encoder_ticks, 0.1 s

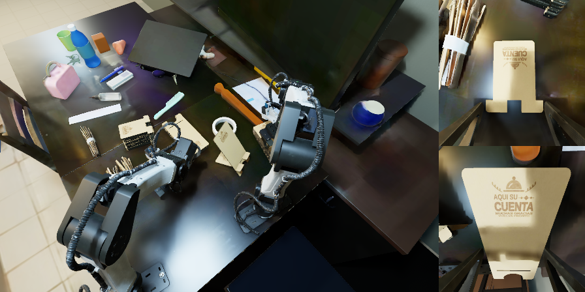R joints -47 86 57 -62 0 -42, 165 -408 71, -1 0 -100, -8 -100 0, 94. L joints -52 107 61 -32 -27 -65, 277 -3 15, 47 14 -87, 27 -96 -1, 93. Camera -111 23 767, 45 -29 -85, -53 -85 1
1510,3026,2697,1348,2048,1566,94,1452,3263,2739,1678,1736,1304,93

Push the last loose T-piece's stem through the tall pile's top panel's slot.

1510,3025,2699,1347,2048,1566,84,1452,3264,2739,1679,1736,1304,94
